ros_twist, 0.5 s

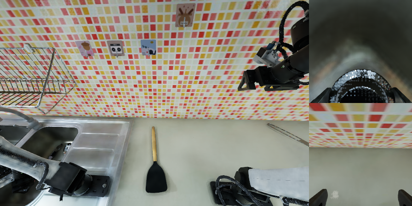R 271 -355 321, 48 0 -88, 0 -100 0, 94. L 6 705 -114, -35 32 -88, 68 73 -1, 77. Camera -80 -4 565, 73 6 -68, 5 -100 -3

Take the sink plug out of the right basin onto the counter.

right_twist: {linear: {x: 0.000, y: 0.000, z: 0.000}, angular: {x: 0.00, y: 0.00, z: 0.00}}
right_gripper: {position: 0.094}
left_twist: {linear: {x: 0.000, y: 0.000, z: 0.002}, angular: {x: 0.01, y: 0.00, z: 0.01}}
left_gripper: {position: 0.036}
